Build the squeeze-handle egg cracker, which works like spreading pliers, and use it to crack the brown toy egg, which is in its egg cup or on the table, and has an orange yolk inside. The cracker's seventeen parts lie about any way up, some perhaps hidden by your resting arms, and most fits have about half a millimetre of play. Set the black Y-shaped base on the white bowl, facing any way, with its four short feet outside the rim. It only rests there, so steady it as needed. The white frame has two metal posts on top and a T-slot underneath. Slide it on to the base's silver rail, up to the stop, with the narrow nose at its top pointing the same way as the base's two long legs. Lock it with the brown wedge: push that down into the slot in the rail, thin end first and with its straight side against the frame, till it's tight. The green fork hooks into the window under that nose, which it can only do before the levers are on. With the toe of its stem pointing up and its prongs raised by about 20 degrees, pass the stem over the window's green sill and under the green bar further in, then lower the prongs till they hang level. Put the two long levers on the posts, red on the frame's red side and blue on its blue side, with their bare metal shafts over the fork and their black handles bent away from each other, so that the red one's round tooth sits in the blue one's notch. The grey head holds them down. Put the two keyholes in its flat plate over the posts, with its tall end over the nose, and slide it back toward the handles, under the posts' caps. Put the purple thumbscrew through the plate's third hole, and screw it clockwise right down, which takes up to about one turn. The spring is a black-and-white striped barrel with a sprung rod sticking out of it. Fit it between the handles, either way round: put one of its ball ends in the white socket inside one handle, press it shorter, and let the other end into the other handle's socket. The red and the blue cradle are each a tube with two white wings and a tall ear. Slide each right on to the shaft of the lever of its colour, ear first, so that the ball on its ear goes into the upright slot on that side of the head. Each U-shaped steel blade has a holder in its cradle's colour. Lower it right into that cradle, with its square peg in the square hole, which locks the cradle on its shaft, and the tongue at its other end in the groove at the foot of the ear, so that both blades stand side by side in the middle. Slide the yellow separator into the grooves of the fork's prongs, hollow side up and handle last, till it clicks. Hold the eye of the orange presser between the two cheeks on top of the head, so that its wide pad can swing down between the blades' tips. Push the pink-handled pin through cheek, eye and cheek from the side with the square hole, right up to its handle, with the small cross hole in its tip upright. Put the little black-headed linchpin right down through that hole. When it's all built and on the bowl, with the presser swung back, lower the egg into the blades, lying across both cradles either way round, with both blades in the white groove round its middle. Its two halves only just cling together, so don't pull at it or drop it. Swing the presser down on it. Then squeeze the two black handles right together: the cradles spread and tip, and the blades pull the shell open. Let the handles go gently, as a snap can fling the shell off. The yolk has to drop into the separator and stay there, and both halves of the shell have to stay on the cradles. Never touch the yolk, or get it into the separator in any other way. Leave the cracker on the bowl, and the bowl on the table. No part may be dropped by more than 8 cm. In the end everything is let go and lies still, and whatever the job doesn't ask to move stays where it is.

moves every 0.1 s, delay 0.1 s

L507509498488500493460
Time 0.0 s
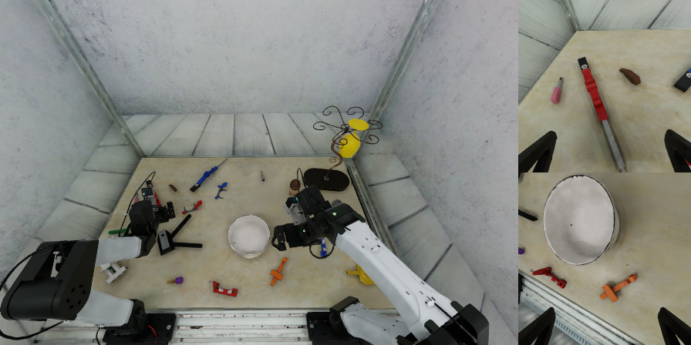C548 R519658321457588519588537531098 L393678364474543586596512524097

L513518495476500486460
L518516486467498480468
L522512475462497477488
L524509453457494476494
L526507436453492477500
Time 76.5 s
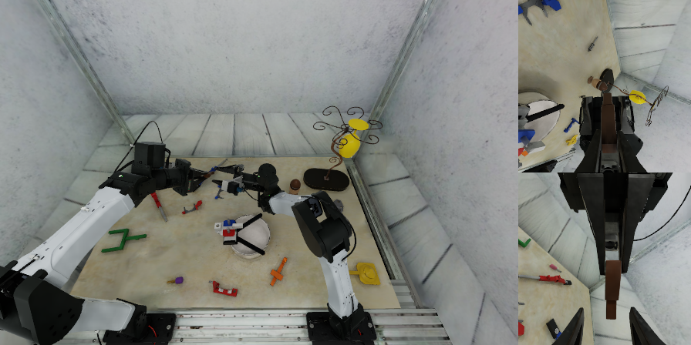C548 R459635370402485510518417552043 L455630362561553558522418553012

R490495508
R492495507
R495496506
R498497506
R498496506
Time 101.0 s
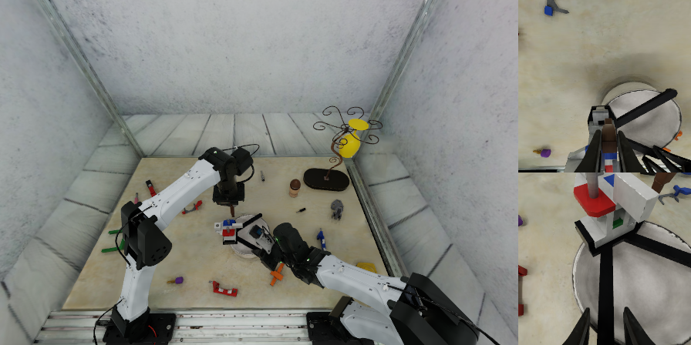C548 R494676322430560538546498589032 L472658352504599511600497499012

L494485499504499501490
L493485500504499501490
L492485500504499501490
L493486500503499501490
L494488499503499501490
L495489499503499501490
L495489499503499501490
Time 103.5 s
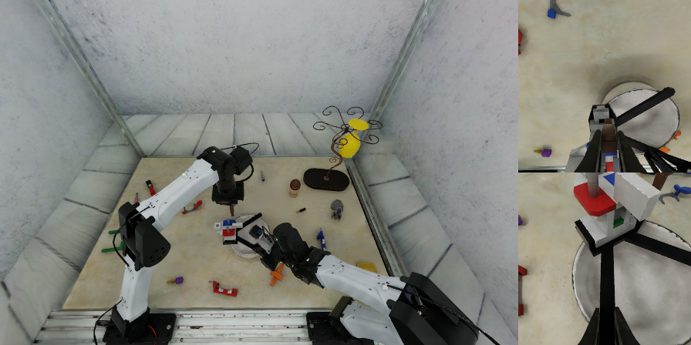C548 R494676322430560538546498589015 L472657352504599513600496499012

R500501500500500499486 L494491499
R500500500500500499486 L494491499
L494491499
L494491499
L494491499
L494491499
L494491499
L494491499
L495492499
L496494499
L497498499
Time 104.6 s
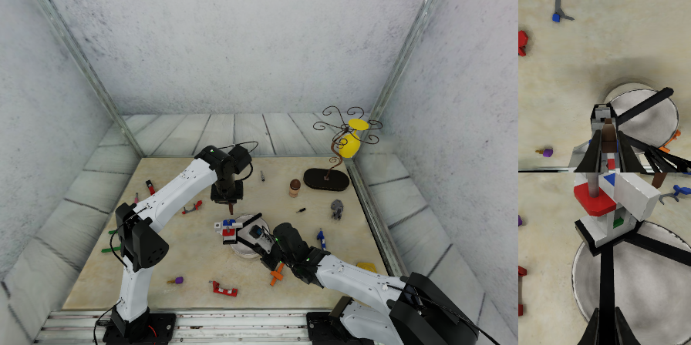C548 R494676322430560538546498589015 L471655353504599515600496499012

L498501499
L499502499
L499501499
hold
L499502499
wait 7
L498505495499499501490
L496507492498498501490
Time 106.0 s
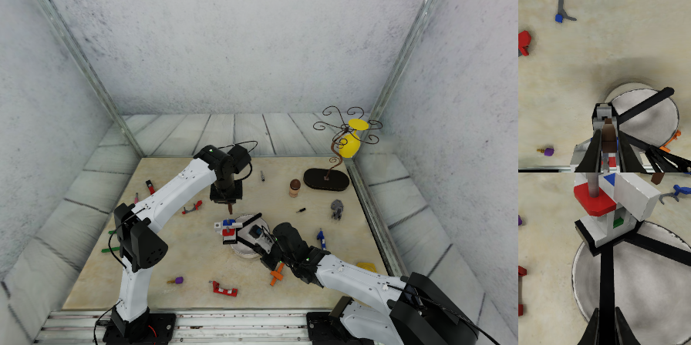C548 R494676322430560538546498589015 L471654352503599515600497500012

L496508492
L499504495
L502500498502499497490
L504499499503499497490
L506501499502500497490
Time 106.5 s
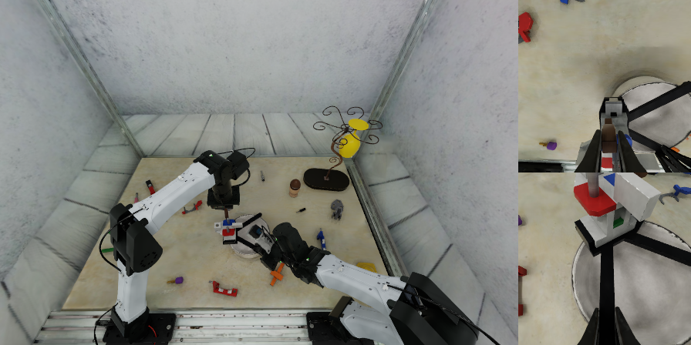C548 R494676322430560538546498589015 L468658348500599511600500502012

L506503497502500497490
L506504497
L506501498
L507498501502500497490
L507497503502501498490
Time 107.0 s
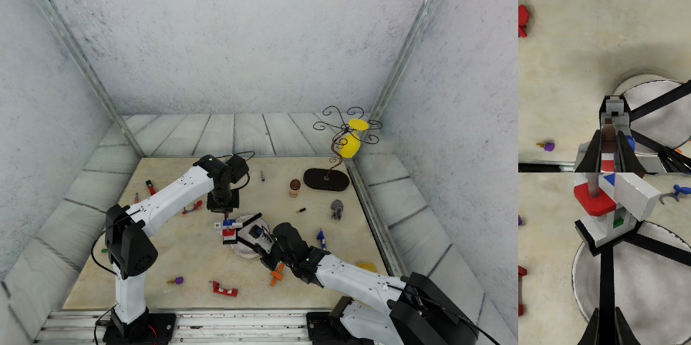C548 R494676322430560538546498589015 L467660347500599511600500503012

L506497502
L506497502
L506497502
L506497502
L506497503
L506497503
L506497503
L506497503
L506497503
L505497503
L504497503
L503499502
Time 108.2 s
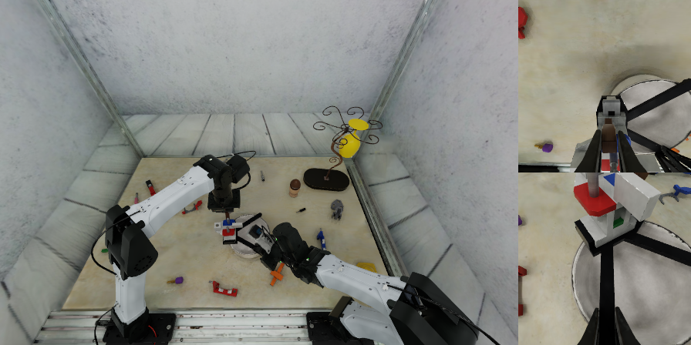C548 R494676322430560538546498589015 L468659347501599513600499502012

hold
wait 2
L501504499
L501507499
L501510498500500500490
L500513497
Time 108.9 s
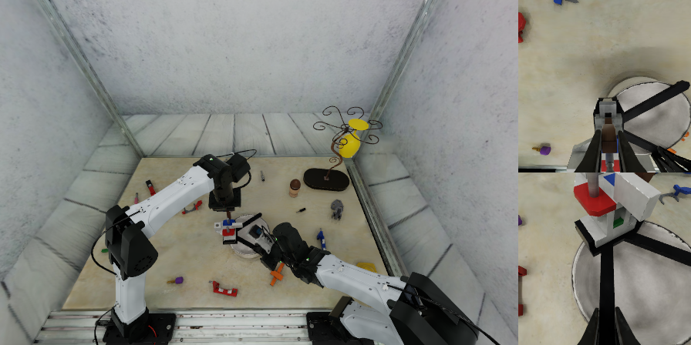C548 R494676322430560538546498589015 L469659348502599514600498502012

L500511496
L500505498
L499502499
L498501498
L497501497
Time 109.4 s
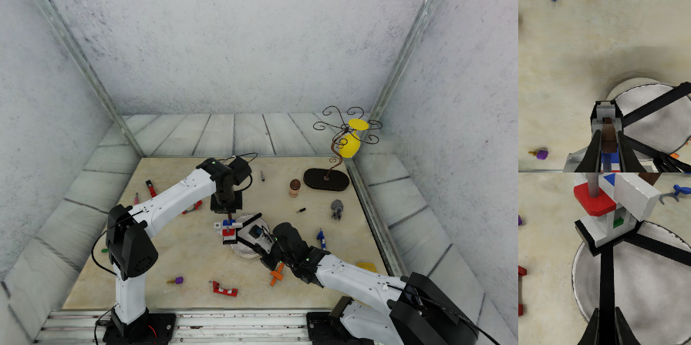C548 R494676322430560538546498589015 L470662347502599514600498501012

L497501497
L497501497
L497501497
L497501497
L497501497
L497501497
L498500498
L498499499
hold
